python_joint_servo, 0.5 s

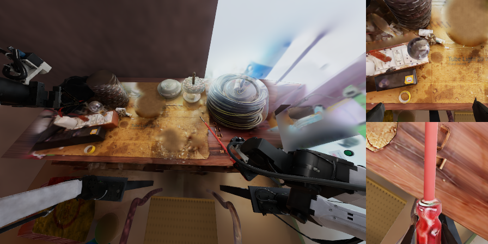R joints 54 68 42 -50 2 21, 135 -219 67, 17 18 -97, 55 -83 -5, 26. L joints 13 77 99 -85 6 11, 271 447 298, 46 1 -89, 2 -100 0, 92. Camera 62 6 559, 49 5 -87, 6 -100 -3
right.servo_j([0.948, 1.183, 0.731, -0.876, 0.041, 0.375])
right.gripper.move(0.026)
left.servo_j([0.223, 1.352, 1.732, -1.492, 0.100, 0.192])
left.gripper.move(0.092)

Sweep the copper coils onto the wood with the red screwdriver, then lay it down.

right.servo_j([0.441, 1.042, 0.627, -1.013, -0.229, -0.806])
right.gripper.move(0.000)
